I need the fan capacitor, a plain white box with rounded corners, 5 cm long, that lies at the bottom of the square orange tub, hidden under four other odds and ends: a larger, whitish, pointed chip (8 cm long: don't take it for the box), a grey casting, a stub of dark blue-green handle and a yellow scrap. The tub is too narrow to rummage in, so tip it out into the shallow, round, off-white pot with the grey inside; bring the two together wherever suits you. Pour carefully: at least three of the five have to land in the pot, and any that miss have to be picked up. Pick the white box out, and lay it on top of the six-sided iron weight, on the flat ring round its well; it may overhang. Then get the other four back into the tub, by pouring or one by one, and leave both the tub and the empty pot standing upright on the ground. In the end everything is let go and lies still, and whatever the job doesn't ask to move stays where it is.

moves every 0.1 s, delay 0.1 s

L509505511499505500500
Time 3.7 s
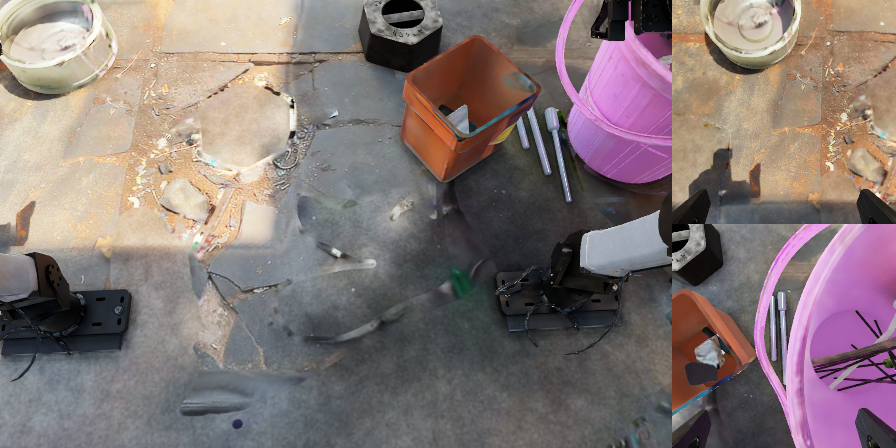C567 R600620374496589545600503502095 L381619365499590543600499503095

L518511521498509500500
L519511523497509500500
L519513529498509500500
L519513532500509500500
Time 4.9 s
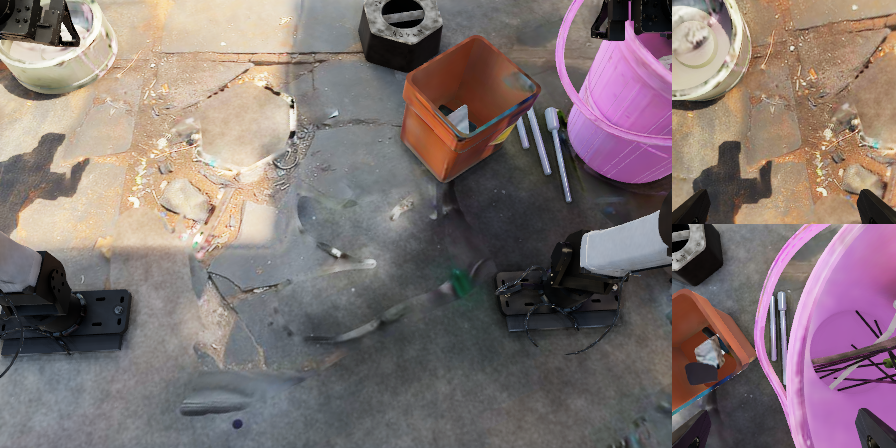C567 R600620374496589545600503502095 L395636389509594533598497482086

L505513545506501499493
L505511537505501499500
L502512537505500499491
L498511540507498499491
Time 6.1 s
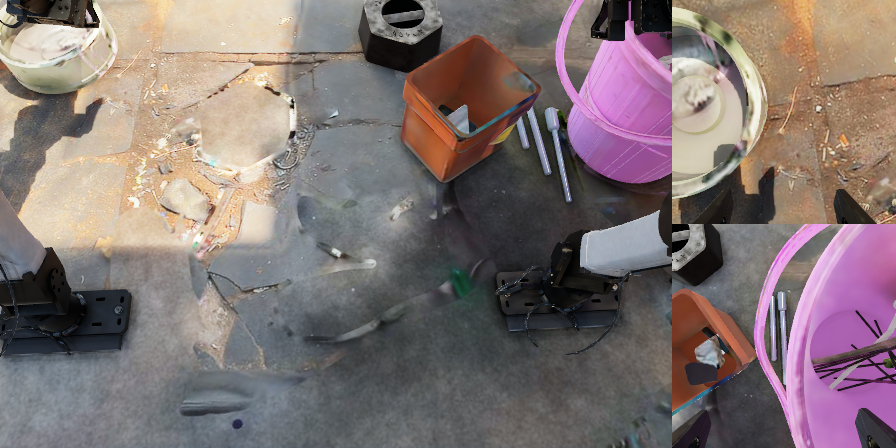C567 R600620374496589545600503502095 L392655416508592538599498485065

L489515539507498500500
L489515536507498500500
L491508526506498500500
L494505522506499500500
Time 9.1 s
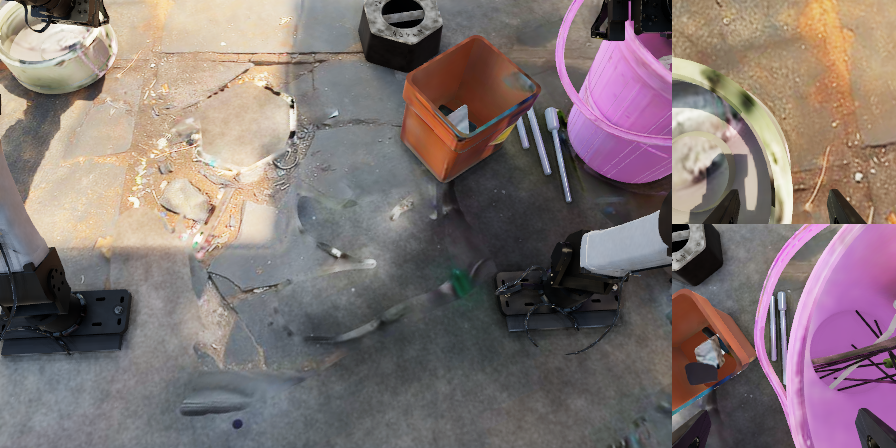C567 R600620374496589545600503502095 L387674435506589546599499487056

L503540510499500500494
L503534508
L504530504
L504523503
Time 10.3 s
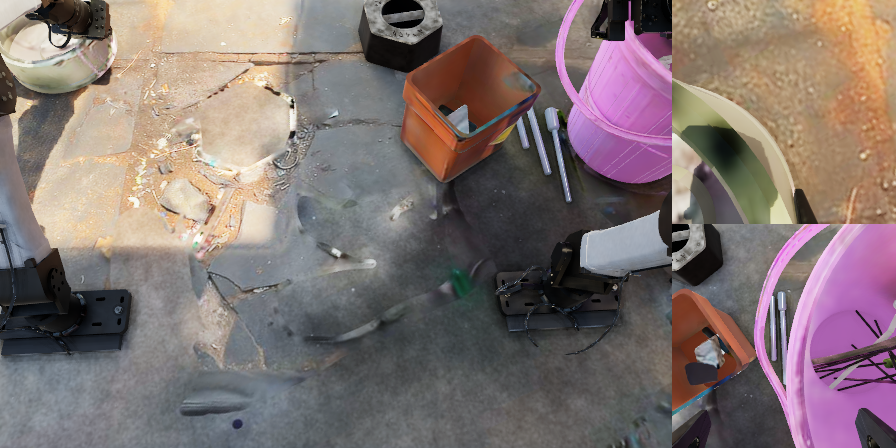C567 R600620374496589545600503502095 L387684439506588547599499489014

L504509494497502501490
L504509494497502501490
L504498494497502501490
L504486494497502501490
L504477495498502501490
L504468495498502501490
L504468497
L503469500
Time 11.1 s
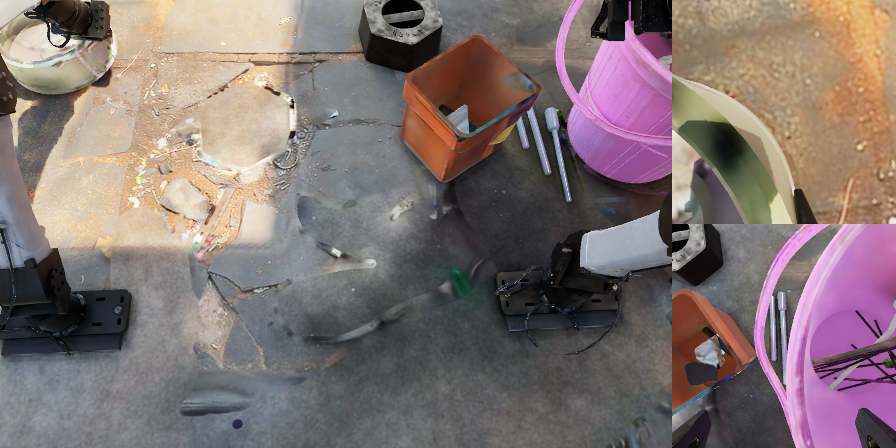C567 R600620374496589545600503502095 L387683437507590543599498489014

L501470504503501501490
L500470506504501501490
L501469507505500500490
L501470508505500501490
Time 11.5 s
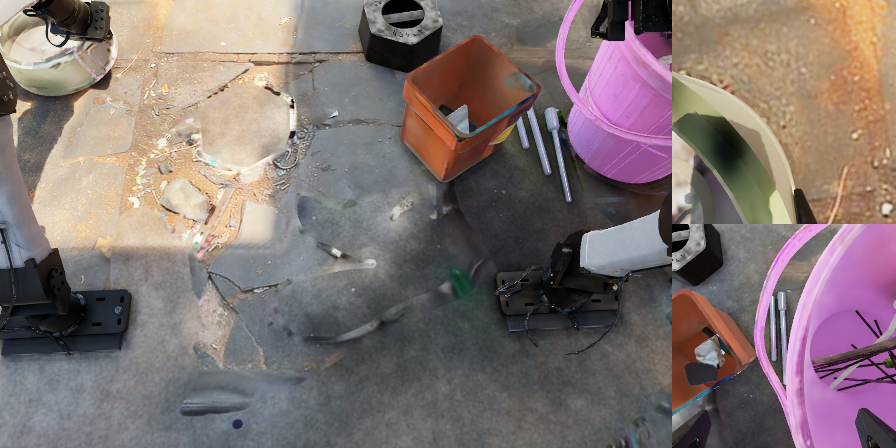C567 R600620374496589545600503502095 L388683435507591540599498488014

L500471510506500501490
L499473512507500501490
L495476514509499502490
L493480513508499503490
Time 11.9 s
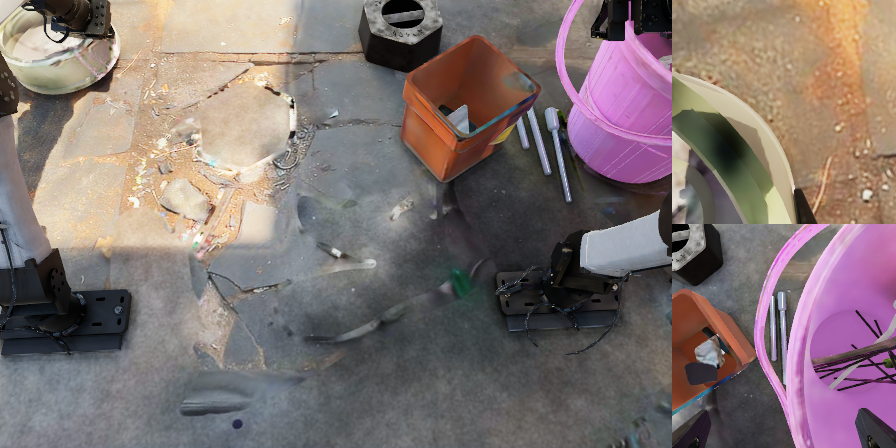C567 R600620374496589545600503502095 L390680435510592539599495487014

L492483511507499503490
L493483510507499503490
L493485509506499502490
L495487506505499502490
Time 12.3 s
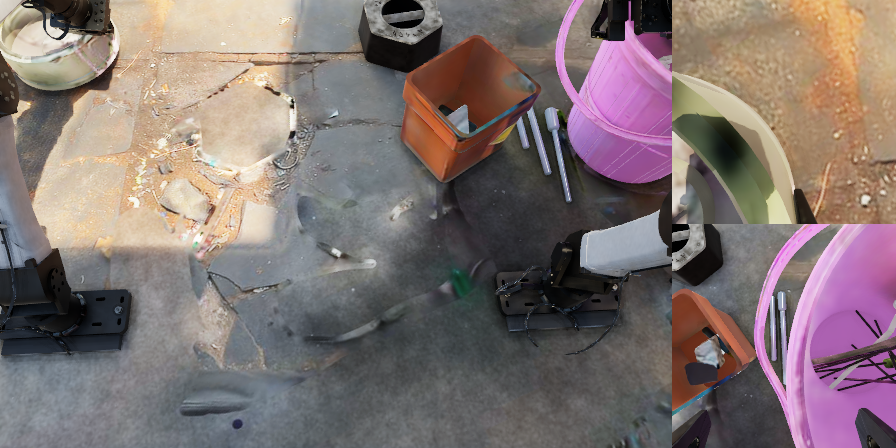C567 R600620374496589545600503502095 L390679437509590542599496487014

L496488504504500502490
L497489502503500502490
L498492501
L499496500
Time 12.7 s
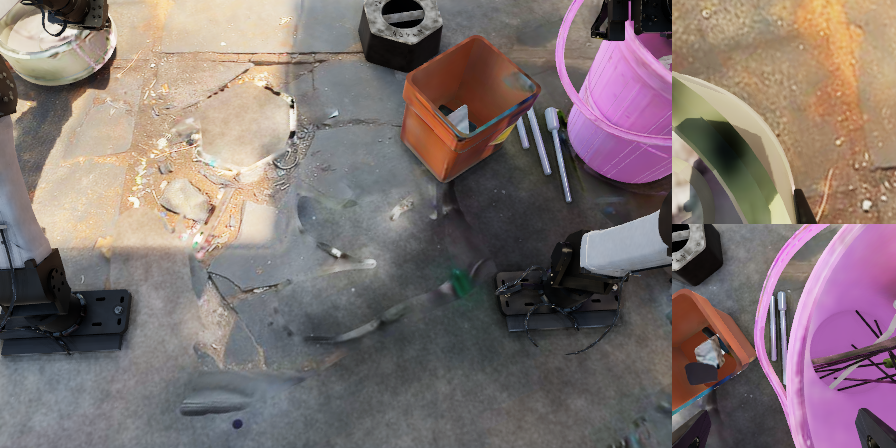C567 R600620374496589545600503502095 L389676438507589545599498488014

hold
L500504498
L500505498
L500505498
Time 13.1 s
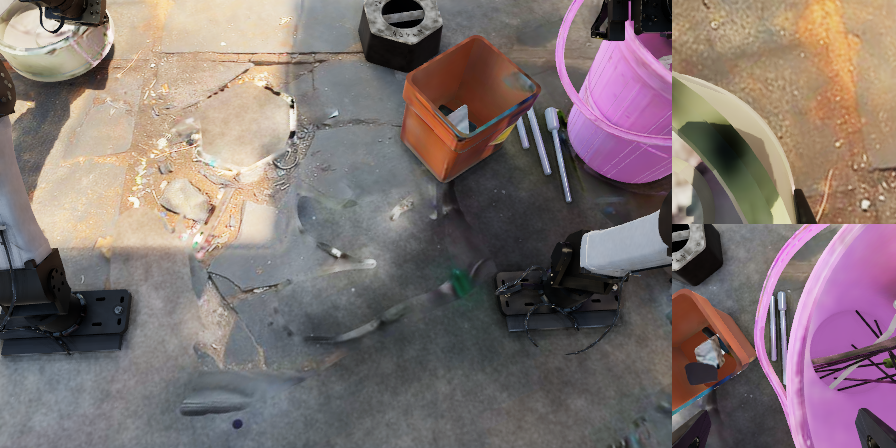C567 R600620374496589545600503502095 L389675438507589546599499487014

L500505498
L500505498
L500505498
L500505498
L500504498
L508495489496505499490
L516486480493510499490
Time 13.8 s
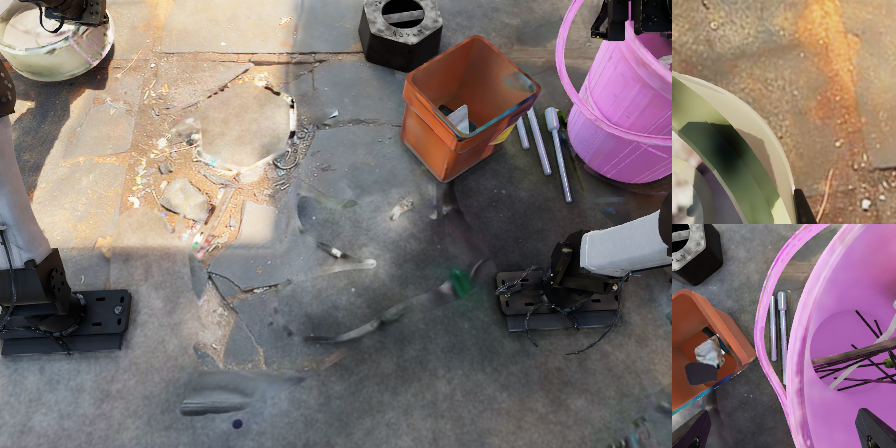C567 R600620374496589545600503502095 L389675438507589545599499486014

L518484478492511499490
L527472482498516499490
L536460489504520499490
L536461494507518498490
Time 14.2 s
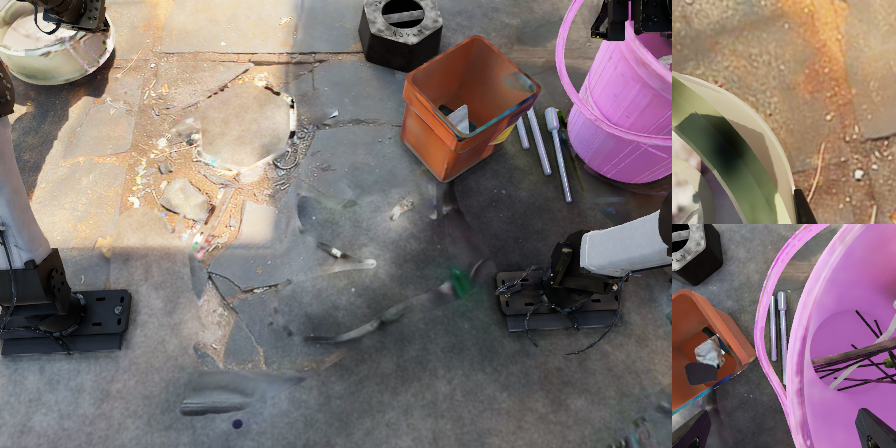C567 R600620374496589545600503502095 L391673433510592539597500476014

L542464490507520498490
L545472485505522497490
L540483482502520498490
L542489478500520497490
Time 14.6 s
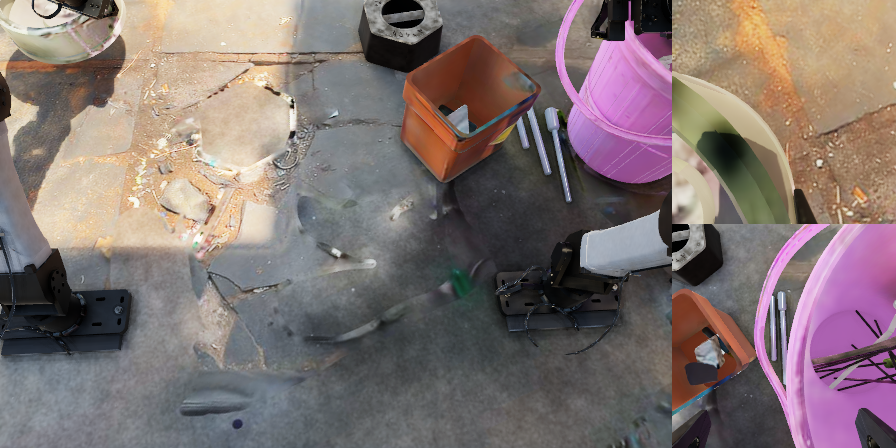C567 R600620374496589545600503502095 L402662430517588544591503459014

L545492474499521497490
L545492472499521497490
R489496498502497499500 L547491470499521497490
R479493496505495498500 L548489470500521496490
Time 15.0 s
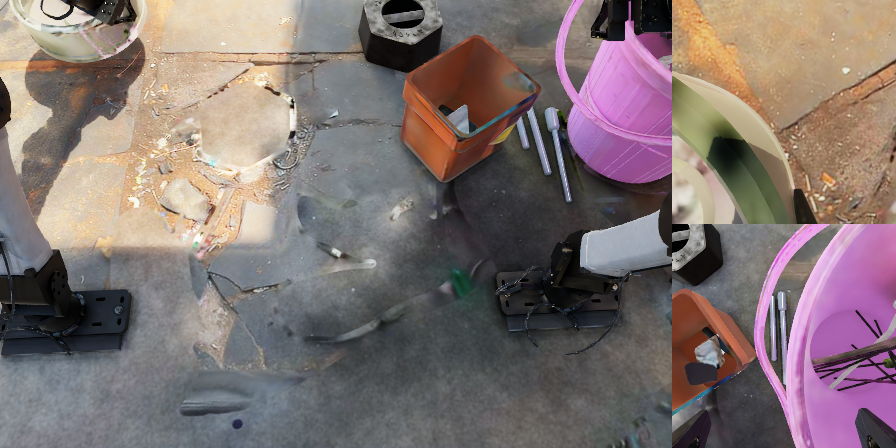C567 R599620374495589545600503504095 L414661423525589539581503441014

R471489495507493497500 L549490469500520496490
R465486492510491497500 L548493469499520496490
R463484491512491498500 L548497469499519495490
R461487491511490498500 L549499468498519495490
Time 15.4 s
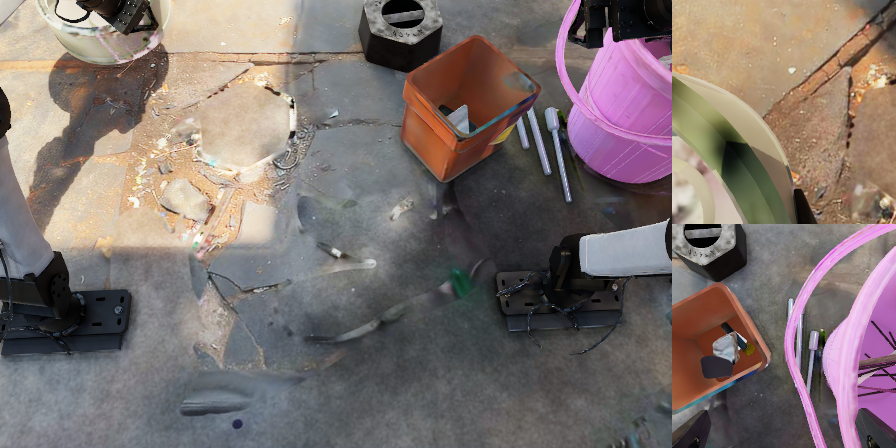C567 R588617371491586550599501516095 L424659415530589535571504429014

R473490495509494499500 L538500475498515495490
R473495497508494500490 L538500476499516495490
R471500497508494501490 L539500475499516495490
R461502495508490502494 L544501471499518496490
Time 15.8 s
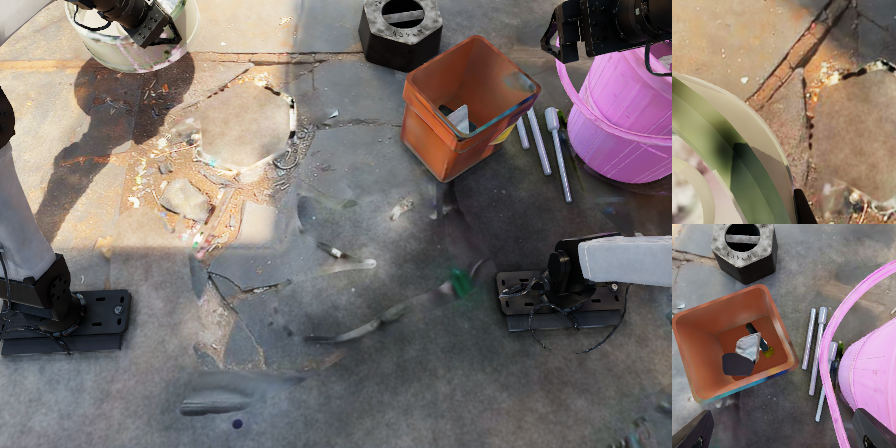C567 R576617368485584553596500527086 L434660408534589529560503420014

R471498497508493502500 L539499476499515495490
R473501500508495503488 L541500474499517495490
R471507502507495503489 L540502472499517494490
R464513500507492503494 L542504469499518495490
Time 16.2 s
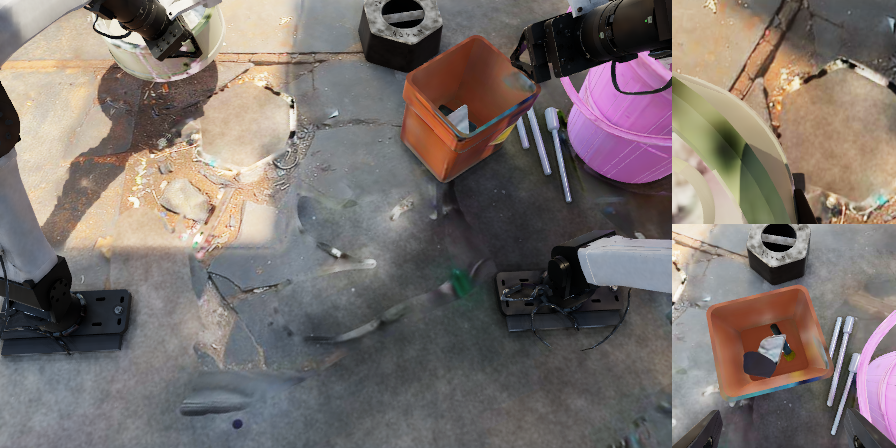C567 R566621365478582553592500538075 L443662402537590523548503412014

R472506503507494503500 L535502474499515495490
R473507504508495504488 L538501473499516494490
R472508505509496505488 L538501472499517493490
R466516503508494505494 L540503469499518494490
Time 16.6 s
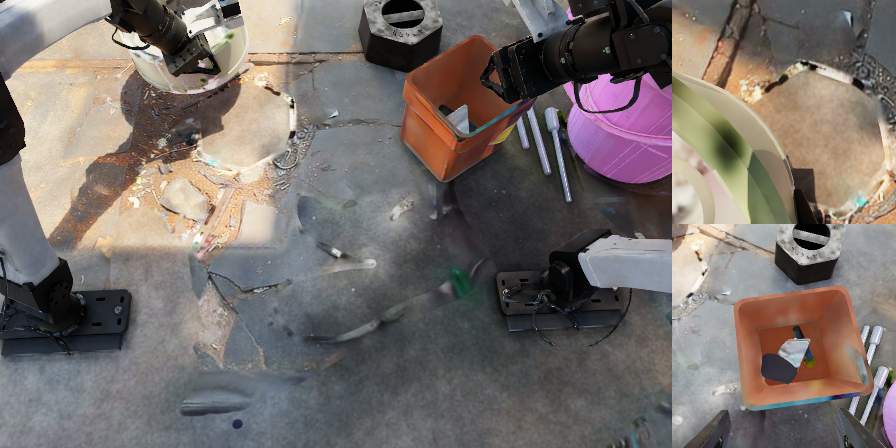C567 R555629362471581551587501549063 L453664393539590517534503406014

R473509505508496504500 L536502473499516493490
R475510509509497505500 L537503470499516493490
R475513510509498506500 L536503468498517493490
R471522509509497505500 L538504465498518493490
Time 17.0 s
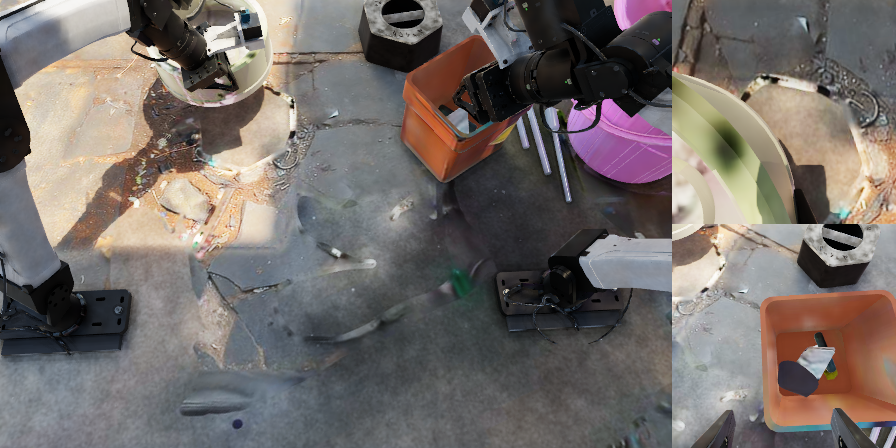C567 R548637362467579551585501553063 L459667387541591512522503402014

R476513509508498505500 L533502471498516493490
R483502511508500505500 L534503467498517492490
R489495514508502505500 L533505465498517493490
R492498512506502504500 L533506464497517493490
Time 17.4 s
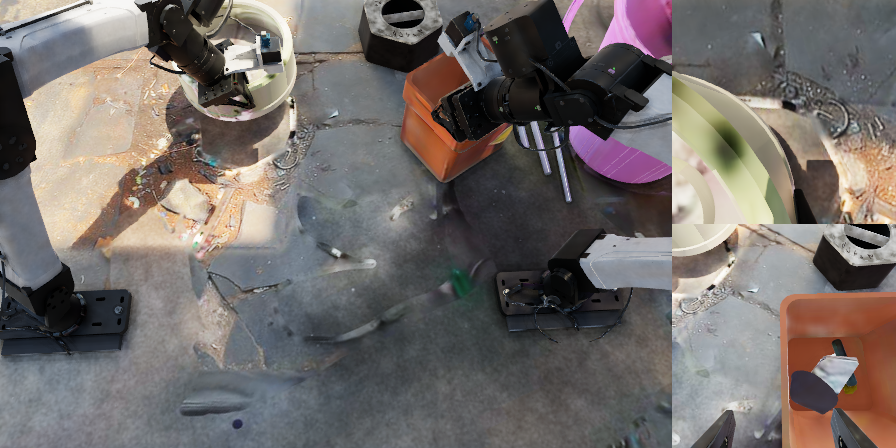C567 R543642363464577553583501556063 L467669379542590506507503400014

R493501509504501503500 L531504467497515493490
R495499507503501502500 L527504471496513493490
R495496506503501502500 L521506475495509494490
R496495505503501502500 L517507477495507494490
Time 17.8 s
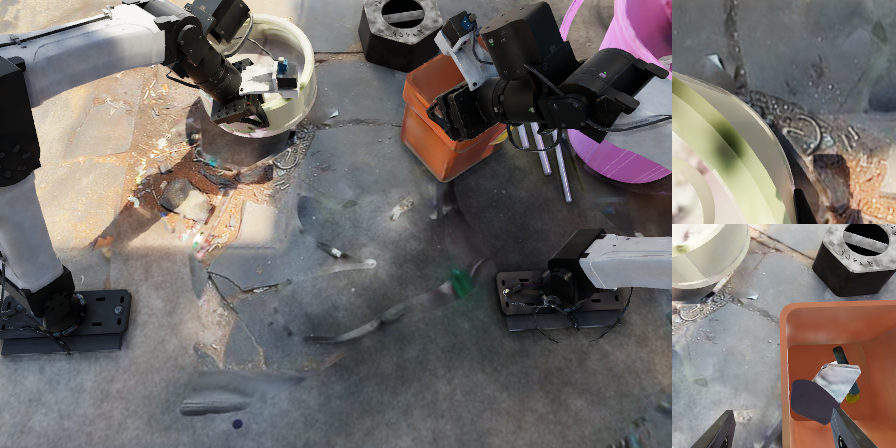C567 R542644364463576554583501556063 L472672371543590501495503400014

R497495504503501502500 L515507478494506495490
R497496504503501501500 L515506479494506495490
R497496504503501501500 L515503481494506495490
R498496503 L515503481494505495490
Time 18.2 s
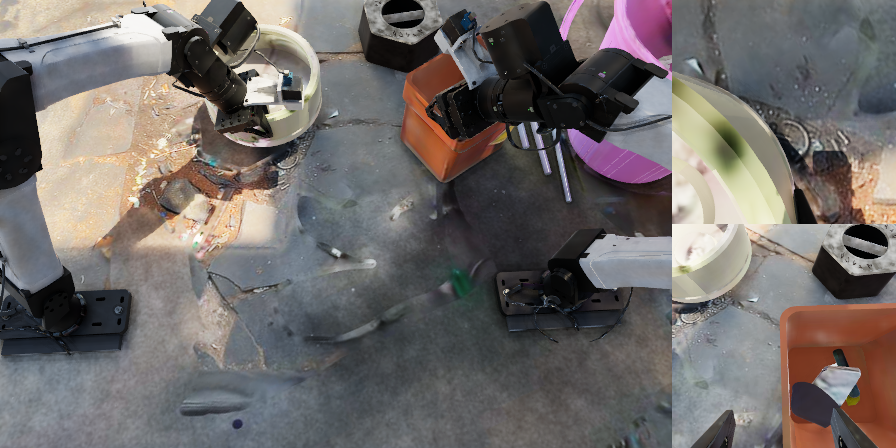C567 R542643364463575555583501555063 L474674369542591499493503400014

R499498502 L514505481494505495490
L514507480493505495490
L512506481493505495490
L512503484494504495490
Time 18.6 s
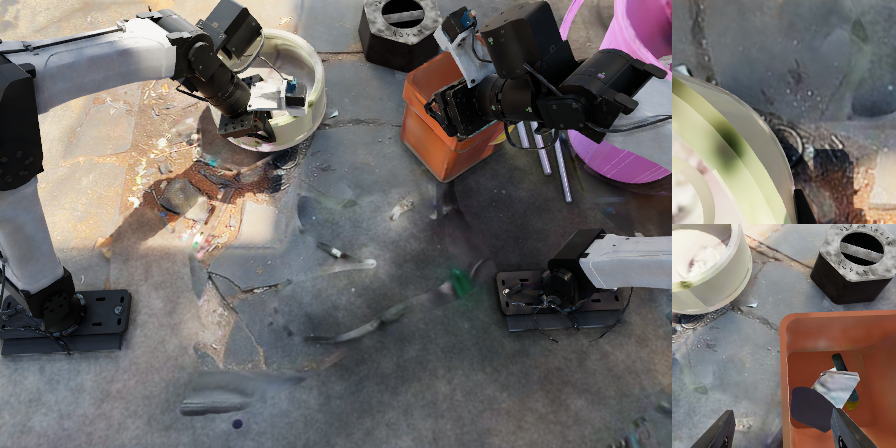C567 R541642365463574556584501555063 L474675367542591498491502400014

L511502486494503495490
L511501487494503495490
L511501487494503495490
L510502487494503495490
L510502487494503495490
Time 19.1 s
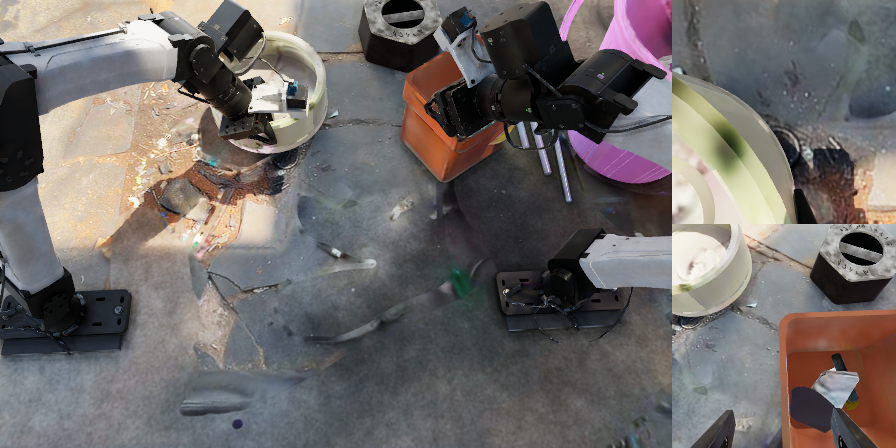C567 R541642365463574556584501555063 L475675366543590497490502401014

L508502489494502496490
L505501493496501497490
L503501497497500498490
L500502499
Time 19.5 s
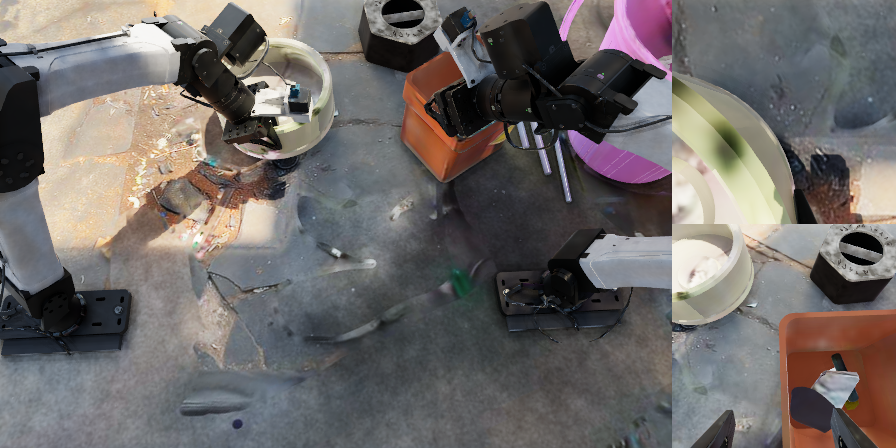C567 R541642365463574556584501555063 L477675363546588493488498401014

L499503500
L499503501
L498503501
L499502501
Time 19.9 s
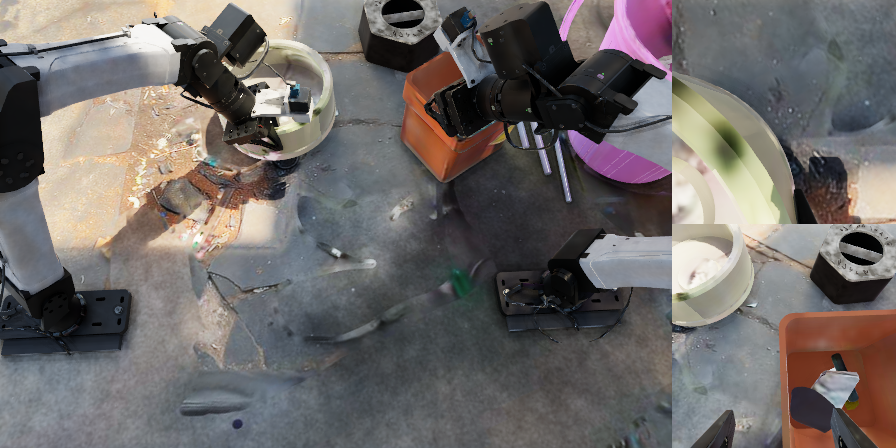C567 R541643365463574556584501555062 L478675363547588492488498401014

L499502501
L499502500
L500502500
L500502500
L500502500
R497513505500498500493 L499513500
R495527511500497500493 L500523500
R494527512500496501495 L499524500
R490528516501496501493 L500524500
R486525521503497503494 L501520502
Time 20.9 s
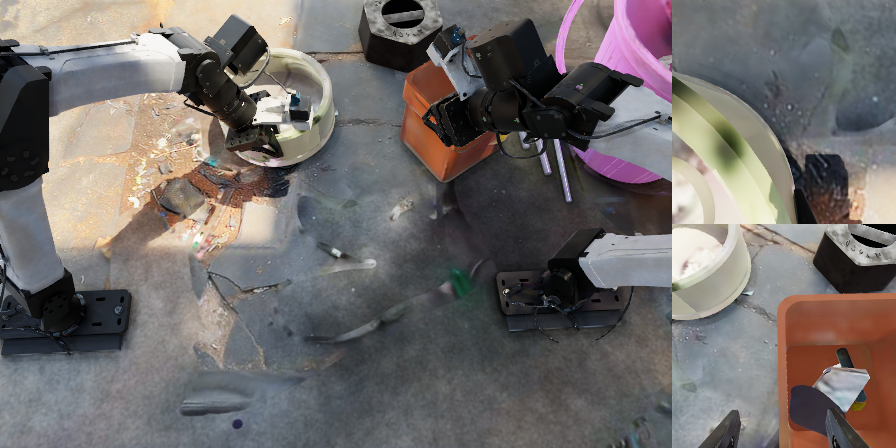C567 R541652366464576554583500556054 L477681362545589491488496401014

R487519518503497503500 L503513504
R489514516503498503500 L502511503
R490506515504498504500 L500512500
R492501512503499504500 L500512499500501501540
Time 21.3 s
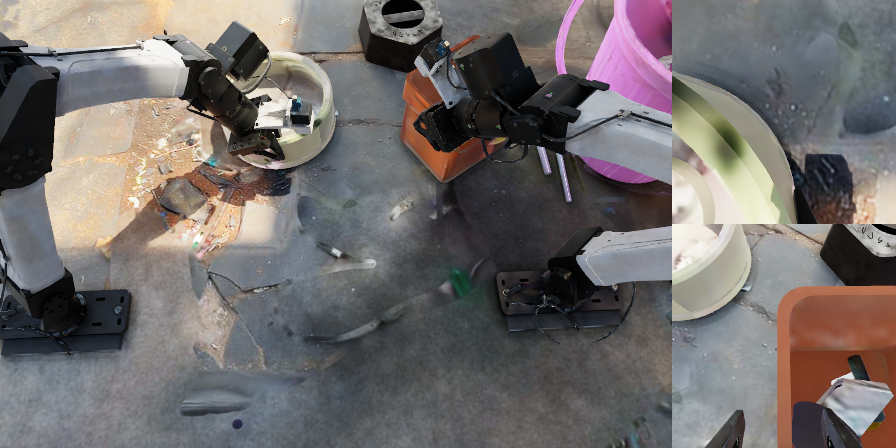C567 R538660369463576554582500557051 L478682363547588493488498401014

R495501509502499502500 L499511499499501501540
R498502506 L496512496497500503539
R499502505 L489516489493499506511
R500503504 L487518485491499508506
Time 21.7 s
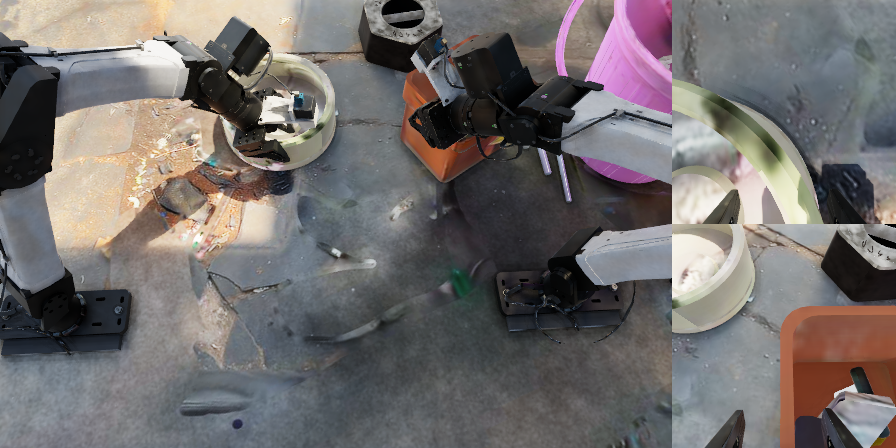C567 R537659371461574555582500557051 L481681367552586499487507401062

R500503504 L486518485491499508500
R500503503 L487518486491499507500
R500503502 L488516488492499507500
R500503502499499500460 L491511490494499505500
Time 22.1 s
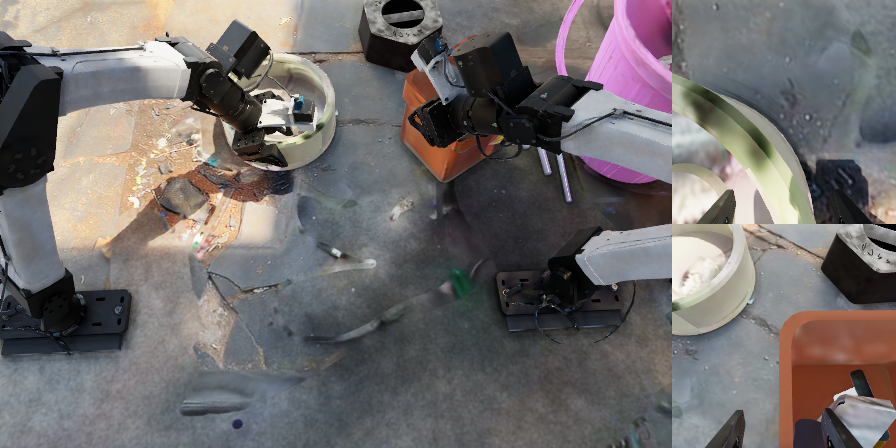C567 R537659371461574555582501558051 L479684365549587495486502401062

R500503501499499500460 L494506493496499503500
R499503499499499500468 L496503496
R498504497498499500487 L498502498
R500504496497500499494
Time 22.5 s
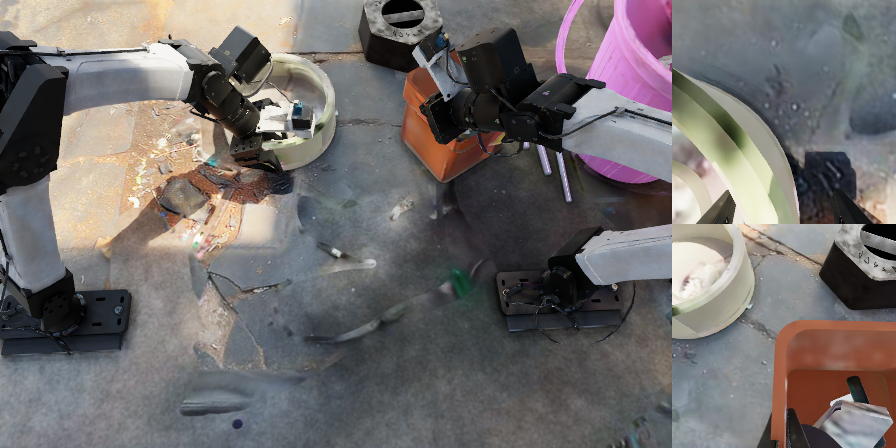C567 R537658373459572556581500559005 L477685363546588492487498401062

R500505495497501499500
R501505496497501499500
R502505497497502499500
R502505497497502499496 L496485501
R502505497497501499496 L491470502
R501505496497501499496 L490467503
R501505496497501499496 L489454505502500498500
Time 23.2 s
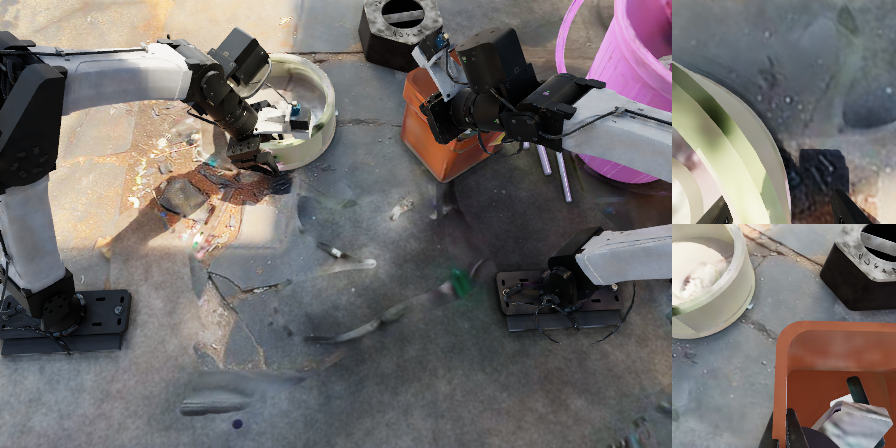C567 R537658373459572556581500559005 L475684362543589489489494401062

R502505497497501499496 L491444507504501497500
R501504496497501499496 L489438505504502496500
R501504496497501500496 L491448504504503497500
R501504497 L485459491504503497500
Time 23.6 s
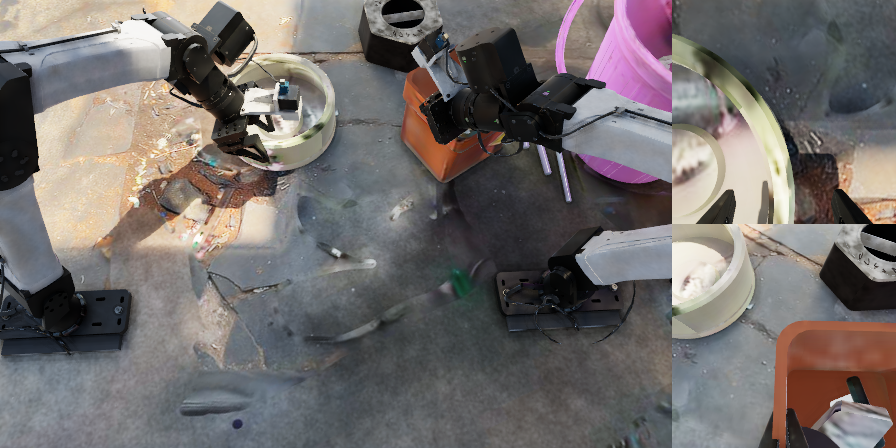C567 R537658373460572556581500559005 L471670364545589491490496401062

R502504497 L479468478503503498500
R502504497 L473470469502503499500
R502504497 L479475477503502498500
R502497497 L480479477503502498500
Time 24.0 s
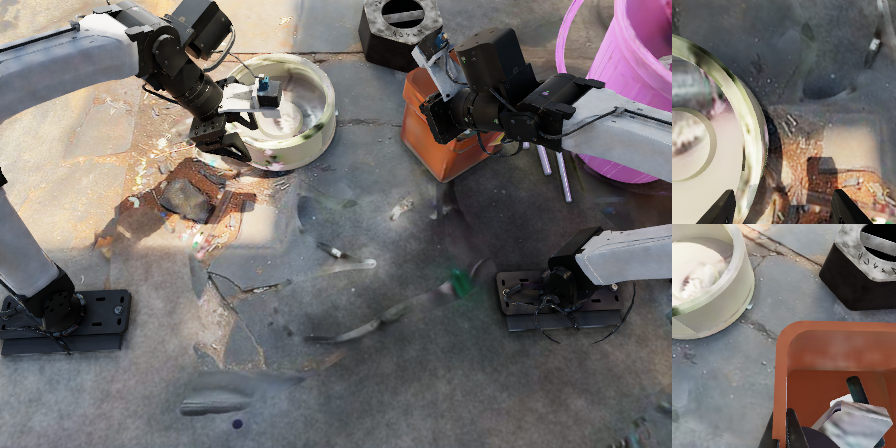C567 R537658373460572556581500558005 L465663356545589491489496401062

R502489497 L478485473502502498500
R501483498 L475486469
R500482497 L480484476503502498500
R499481497 L484484480503502498500
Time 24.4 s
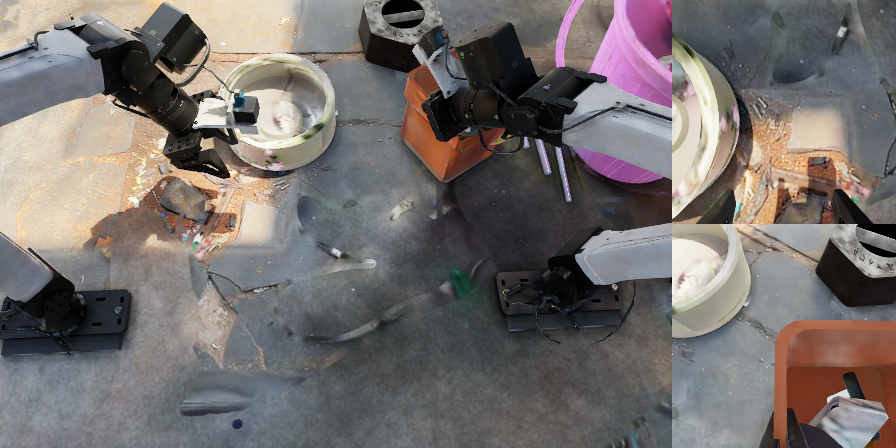C567 R538657372463575554582500557005 L458661346545589491489496401062

R498479498 L487488483503502498500
R498477499502498502496 L487491483502502499500
R497476501503498502496 L489491485503502498500
R497476502505498503496 L492490489503502498500
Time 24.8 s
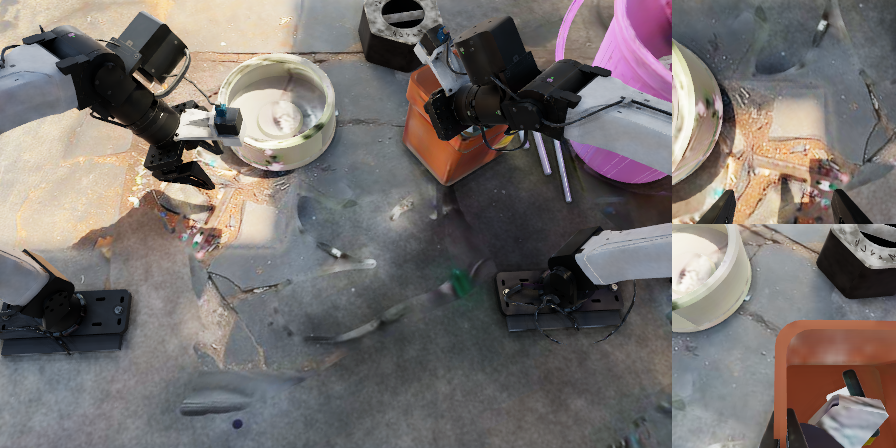C567 R539656371464578552583501556005 L454660341545589491489496401062

R496475504506498503496 L493491490503502498500
R496474505507498503496 L494491492503502498500
R496473505507498503496 L494492492502502499500
R495472505507498503496 L495492492502502499500
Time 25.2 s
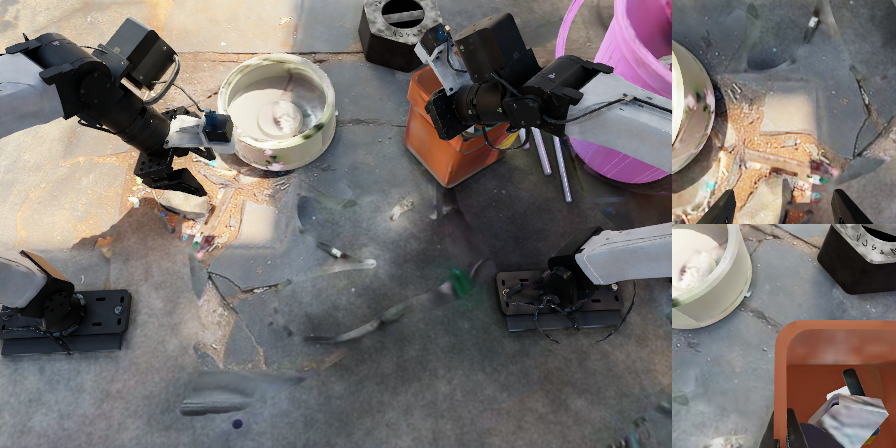C567 R539656370464579550583502556005 L452659339545589491489496401062

R495472506508498503496 L495493492502502498500
R495472507508497504496 L496493494503502498500
R494473508509497504496 L498493496503502498500
R494473508509497504496 L500493499503502498500
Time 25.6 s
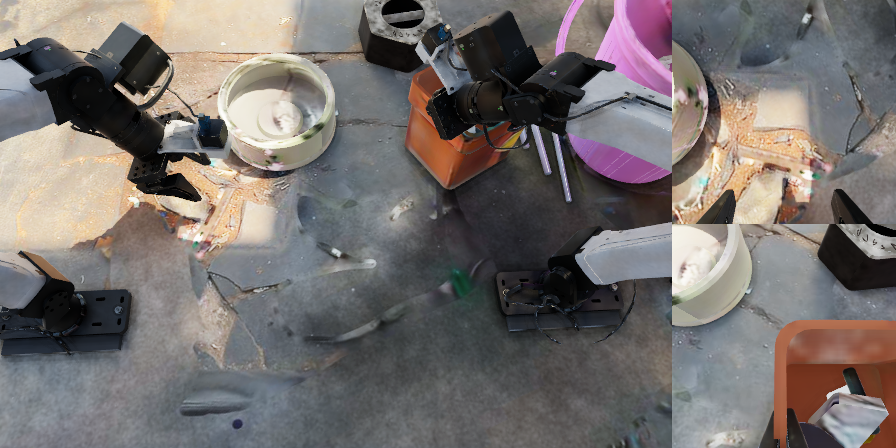C567 R539656370465579550583502556005 L450659337545589491489496401062

R494473508509497504496 L500494499502502498500
R494473508510497504496 L500494499502502498500
R494473509510497504496 L500494499503502498500
R494474509510498504496 L500494499502501499500
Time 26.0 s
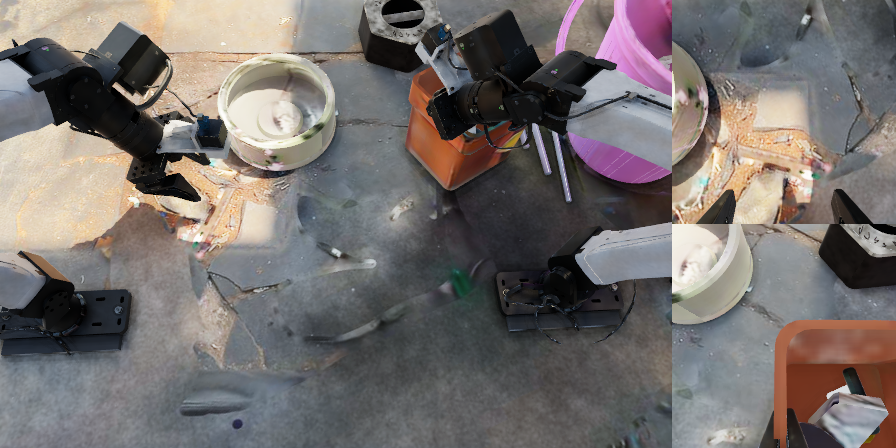C567 R539655369465580548583502556005 L450658337546588492488497401062

R493475509510498504496 L500496500
R493476511510498504496
R494478512510499504496
R494482512509499503496
